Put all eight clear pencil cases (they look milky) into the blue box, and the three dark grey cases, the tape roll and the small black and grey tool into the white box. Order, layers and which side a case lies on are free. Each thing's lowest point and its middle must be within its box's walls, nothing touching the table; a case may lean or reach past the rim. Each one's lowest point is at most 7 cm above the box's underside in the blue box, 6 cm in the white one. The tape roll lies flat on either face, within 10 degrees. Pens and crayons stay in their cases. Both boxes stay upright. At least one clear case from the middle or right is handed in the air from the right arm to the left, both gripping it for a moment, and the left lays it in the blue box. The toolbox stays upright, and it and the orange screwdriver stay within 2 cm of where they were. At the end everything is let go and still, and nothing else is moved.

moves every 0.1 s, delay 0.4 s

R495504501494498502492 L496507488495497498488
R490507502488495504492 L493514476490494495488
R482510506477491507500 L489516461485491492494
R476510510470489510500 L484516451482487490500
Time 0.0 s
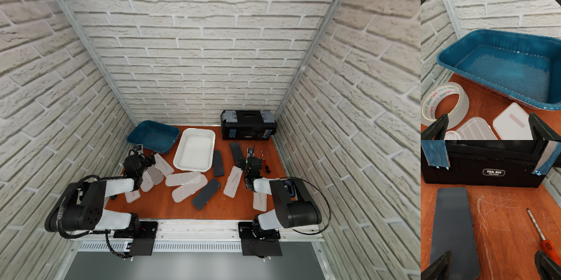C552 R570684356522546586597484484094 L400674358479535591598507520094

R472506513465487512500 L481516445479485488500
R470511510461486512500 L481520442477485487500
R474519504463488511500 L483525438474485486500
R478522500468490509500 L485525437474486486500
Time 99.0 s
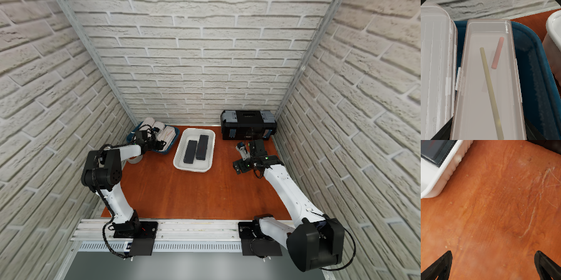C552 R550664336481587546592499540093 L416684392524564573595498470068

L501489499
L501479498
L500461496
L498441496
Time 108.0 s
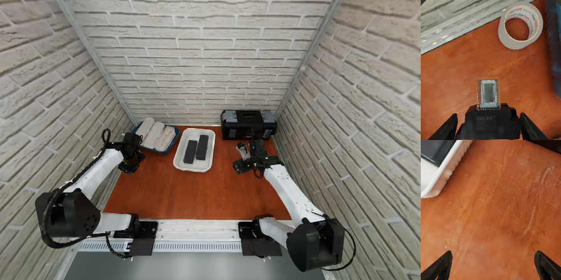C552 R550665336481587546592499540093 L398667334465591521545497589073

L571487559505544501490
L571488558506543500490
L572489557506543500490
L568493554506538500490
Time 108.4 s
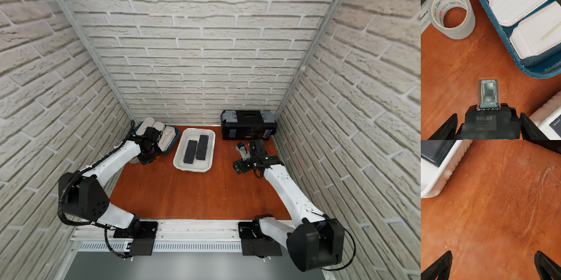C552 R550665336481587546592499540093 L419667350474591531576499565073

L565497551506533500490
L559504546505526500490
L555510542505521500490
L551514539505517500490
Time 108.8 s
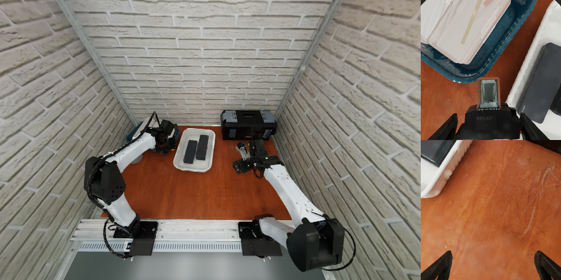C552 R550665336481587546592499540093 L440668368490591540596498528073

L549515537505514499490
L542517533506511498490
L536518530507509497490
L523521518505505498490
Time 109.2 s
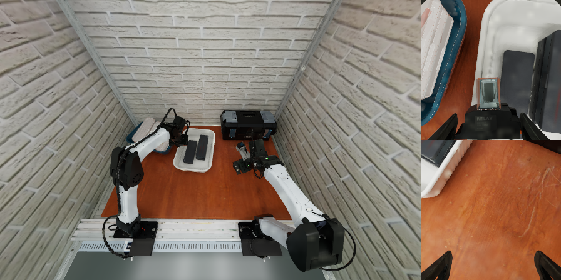C552 R550665336481587546592499540093 L457675382500591541600499503073

L514521512505503499490
L511512509505501498490
L510506506505501498490
L510500507505501498490
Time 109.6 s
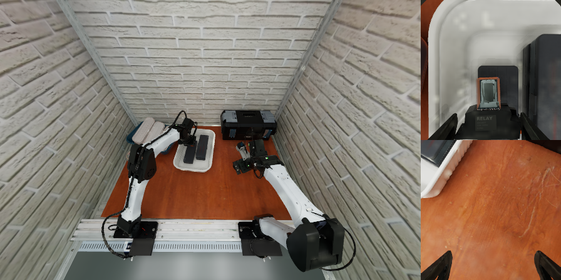C552 R550665336481587546592499540093 L467686390504591541600499493073

L509500504504501499490
L508499502
L507499500
L507499499
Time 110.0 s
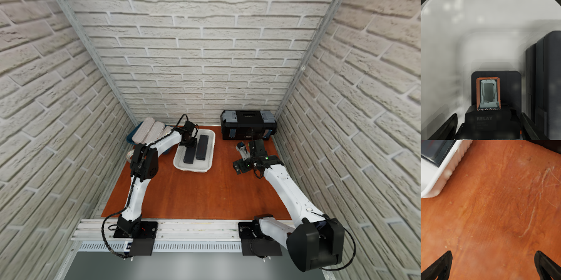C552 R550665336481587546592499540093 L468691392505590542600498492073

L507499499
L506499499
L505499499
L502499500
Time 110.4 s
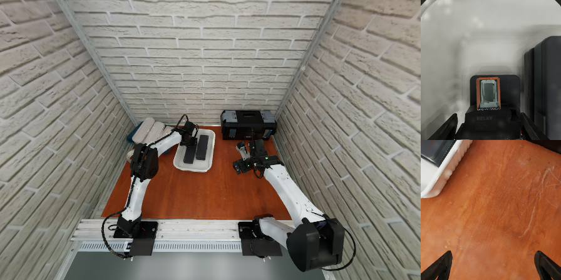C552 R550665336481587546592499540093 L468691393506590544600497492073

hold
L499499501
L499499501
L499499501
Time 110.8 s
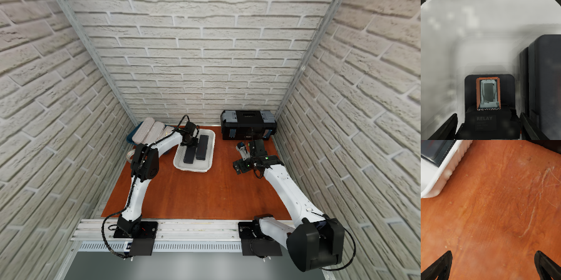C552 R550665336481587546592499540093 L470691392506589544600498491073

L499499501
L499499501
L499499501
hold
L499499501
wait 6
L499502500500500500514
L499505500499500500512
L499502500500500500510
L501498500
L501490499
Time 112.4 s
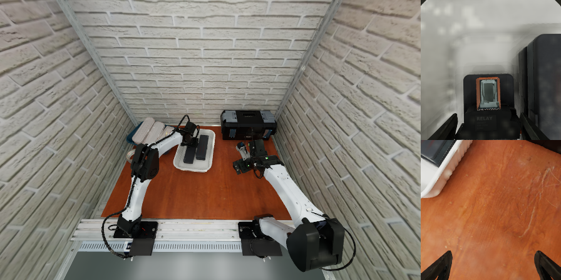C552 R550665336481587546592499540093 L470691392506589545600498491073

L500481498
L498464498
L497448498
L485443495
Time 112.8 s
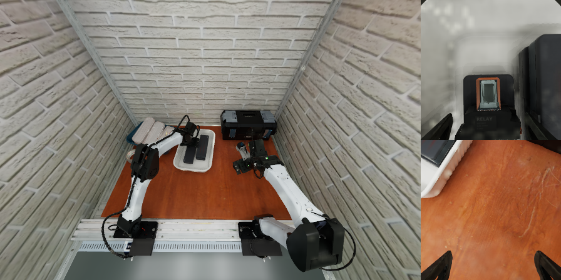C552 R550665336481587546592499540093 L470692392506589545600498491084

L473446489500502500500
L450458481
L434465480501502499500
L424476475499504499460
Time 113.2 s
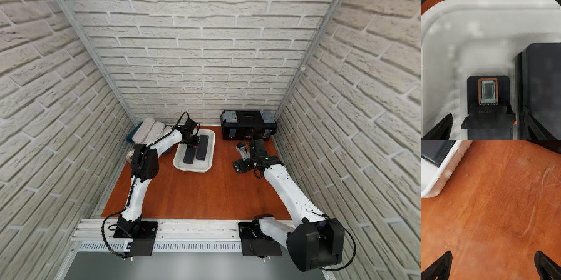C552 R550665336481587546592499540093 L470684393507589545600497491084

L424482476500506499460
L428487474497510499474
L430492471493513500494
L432495472491515500500
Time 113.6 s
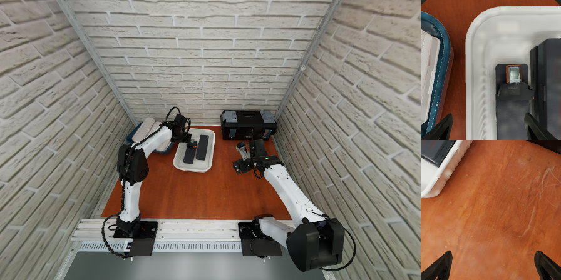C552 R550665336481587546592499540093 L454675388504590543600500492075

L432499469488517501500
L432503467486517501500
L432505466486518500500
L434506468486517500500
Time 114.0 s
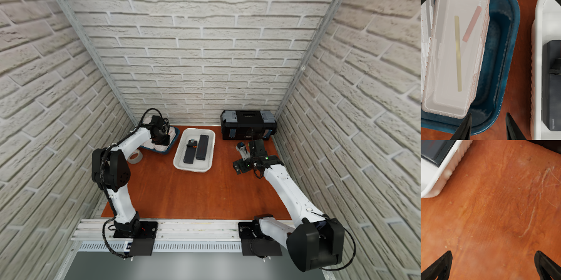C552 R550665336481587546592499540093 L427675380503592538599501490039

L435508471486517500500
L450513476488514499500
L463515479489512498500
L485512485493510497500
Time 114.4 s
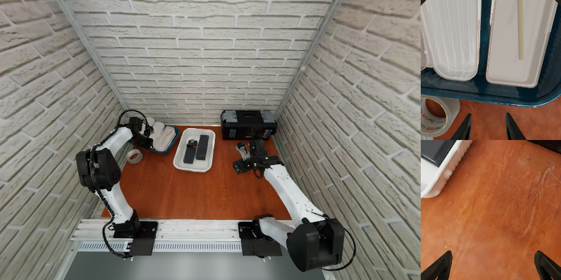C552 R550665336481587546592499540093 L397676371502597525598503480039

L498507491496507497500
L505503495498505496500
L506502495498503496500
L506502494498502496500
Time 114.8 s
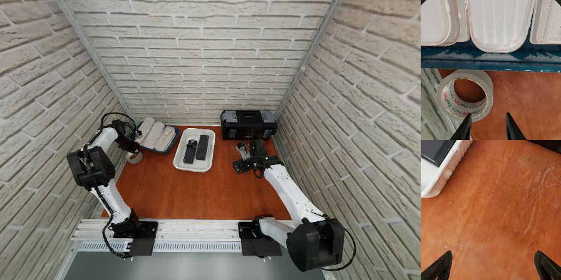C552 R550665336481587546592499540093 L381681366501599517596503473039

L506502494498502496500
L506502494498501496500
L506501495498501496500
L506501495498501496500
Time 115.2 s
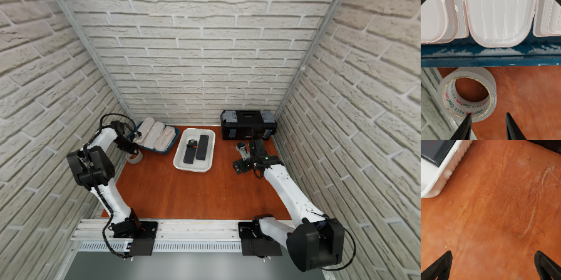C552 R550665336481587546592499540093 L380682366502599516595503469039

L505501496498501496500
L503501497499500497500
L501501498
hold
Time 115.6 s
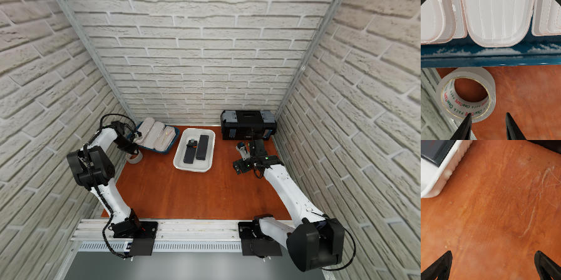C552 R550665336481587546592499540093 L381682365503599515595502468039

hold
hold
hold
hold
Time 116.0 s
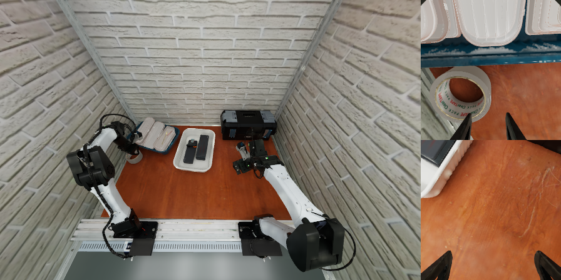C552 R550665336481587546592499540093 L382682365506599514595499467039

L499504501
L498508502501500501500
L497517501
L496525501
L495528503
L495529505
L496528506503500502500
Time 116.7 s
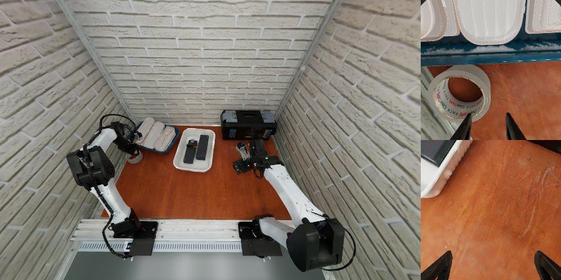C552 R550665336481587546592499540093 L382683364506599514595499468039

L496526507503500502500
L496520507503500502500
L497516505
L498509504502500501461
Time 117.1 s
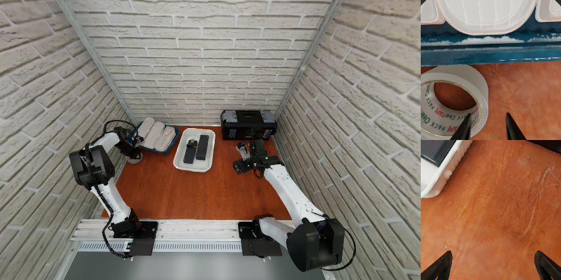C552 R550665336481587546592499540093 L382693362507599511595497468039

L498504504501500501461
L498502503501500501484
L498502502500500501484
L498502503501500501484
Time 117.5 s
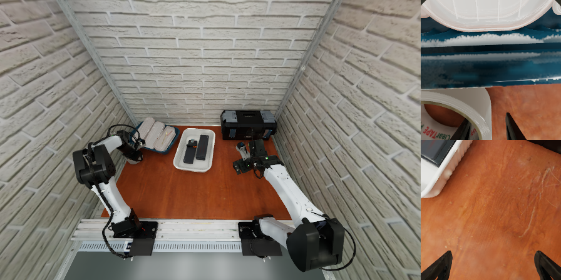C552 R550665336481587546592499540093 L382698362506599513595498468028

L498502502
L498502503
L498502502
L498502502
L498502502
L498502502
L498502502
L498502502
L498502502
L499496500499500501490
L500490498498500500490
L500468497
L501447495
L503423494
L505408491
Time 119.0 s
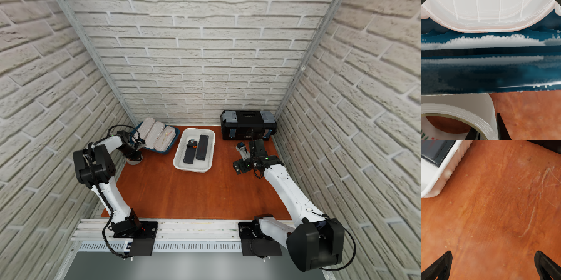C552 R550665336481587546592499540093 L382699362507599513595498468017

L520407490501500501490
L535411489502501502490
L560436486500501501490
L581458487499503500490
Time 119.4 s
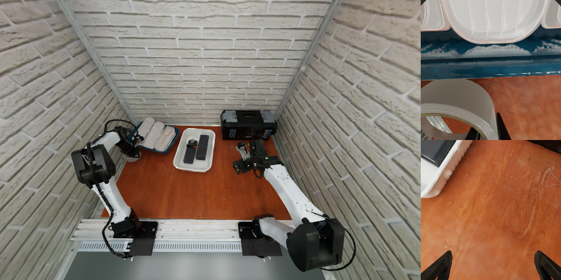C552 R550665336481587546592499540093 L381689365507599512595497468017

L592475486499503499490
L592482485499501499490
L587482488500499500490
L585480494502499500490
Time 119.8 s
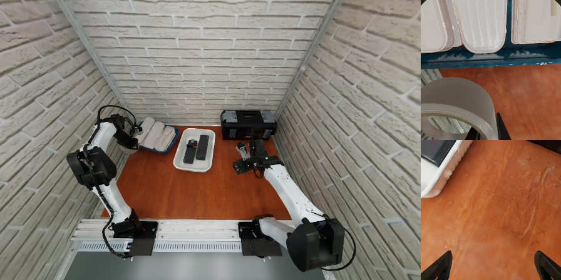C552 R550665336481587546592499540093 L390670367505599515594500466017

L583480494502499500490
L582481496503499500490
L576490496
L571498495500497501490
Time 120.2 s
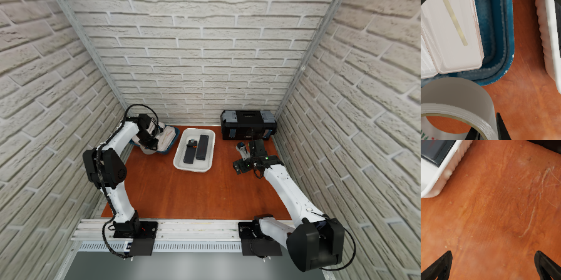C552 R550665336481587546592499540093 L421671365508599509590497458017

L563503495500496501490
L558503496501496501490
L553505498502497500490
L550506500503497500490
